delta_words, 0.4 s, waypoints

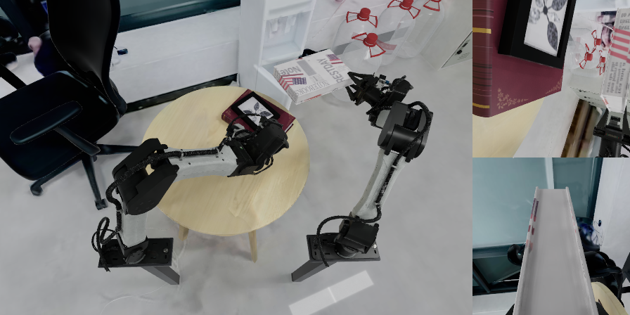R 433 779 773, -62 4 78, -3 100 -8, 40. L 120 758 507, 31 53 79, 23 -85 48, 94. Camera 899, 2 87 49, 100 -2 0

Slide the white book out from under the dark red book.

R left 127 up 37 near 103 tipaway 3 cw 1 tipright 2 close 40 L left 131 up 94 away 24 tipaway 1 cw 5 tipleft 16 open 1
